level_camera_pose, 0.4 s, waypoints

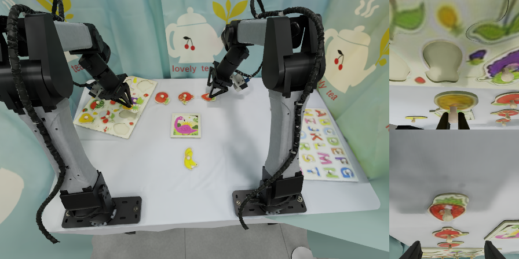R 75 530 523, -42 90 -6, 6 -4 -100, 62. L -217 519 436, 39 91 -11, 23 2 97, 11. Camera 580, 2 84 54, 100 -3 0
R519632381458590494506496400062 L446630359539591489523502597011

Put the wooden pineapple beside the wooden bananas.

R511621378453588495508498400062 L461625365541591495509501600000
